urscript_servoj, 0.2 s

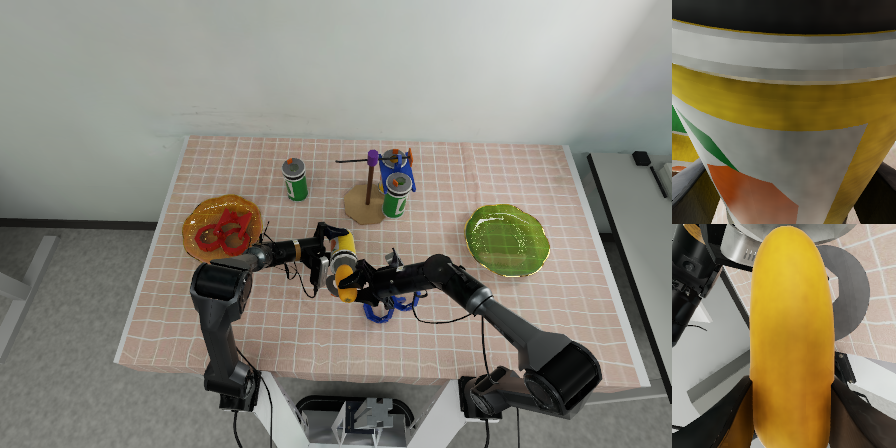R joints 38 82 -53 65 46 21, 191 32 218, -1 83 -56, -41 -52 -75, 36. L joints -8 112 -50 75 -57 28, 366 52 100, 35 -86 -38, -55 14 -82, 67. Camera -91 41 1034, 49 3 -87, 3 -100 -1
servoj([0.6622, 1.4271, -0.9308, 1.1367, 0.8085, 0.3736]) # right
rq_move(165) # right
servoj([-0.1437, 1.9474, -0.8732, 1.3017, -0.9955, 0.4908]) # left
rq_move(87) # left

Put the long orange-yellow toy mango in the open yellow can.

servoj([0.6361, 1.4780, -0.9438, 1.1625, 0.8088, 0.3141]) # right
rq_move(180) # right
rq_move(190) # left
